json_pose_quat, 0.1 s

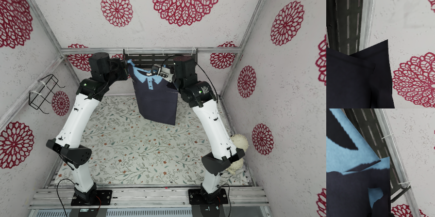R 421 -120 496, 94 17 -29, 33 -34 88, 12. L 493 106 499, 95 -30 -13, 19 19 96, 11. Camera -130 -67 875, 65 -1 -76, -1 -100 0
{"right": {"position": [0.421, -0.120, 0.496], "rotation": [0.285, 0.628, 0.500, 0.524], "gripper": 0.012}, "left": {"position": [0.493, 0.106, 0.499], "rotation": [0.573, 0.549, 0.514, 0.325], "gripper": 0.011}}

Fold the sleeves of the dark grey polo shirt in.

{"right": {"position": [0.424, -0.118, 0.487], "rotation": [0.280, 0.631, 0.509, 0.514], "gripper": 0.000}, "left": {"position": [0.498, 0.104, 0.488], "rotation": [0.564, 0.556, 0.520, 0.320], "gripper": 0.000}}
